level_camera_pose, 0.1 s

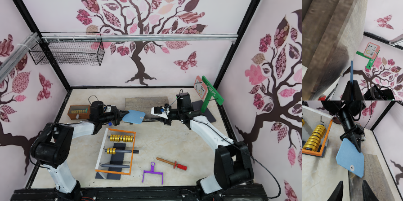R 14 673 462, -88 41 23, 6 -40 91, 31. L -143 761 539, 83 31 47, 11 -90 41, 4. Camera 889, 0 77 64, 100 0 0
R504668366412541523506460591031 L464690385583531547511410541004

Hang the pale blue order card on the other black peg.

R510656355409529531511446584030 L471672378589525537509409540000
